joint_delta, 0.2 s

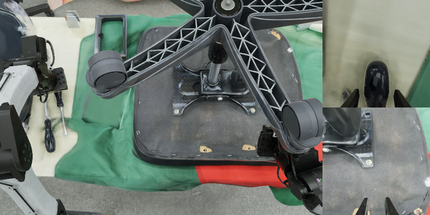R joints 21 59 41 -33 14 15, 283 -242 155, 66 1 -75, 1 -100 0, 24. L joints 11 116 79 -39 -2 -7, 419 402 33, 23 9 -97, 32 -95 -1, 47. Camera 62 37 909, 33 2 -94, 7 -100 0

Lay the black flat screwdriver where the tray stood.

R500500500500500500499 L500518500512500499501
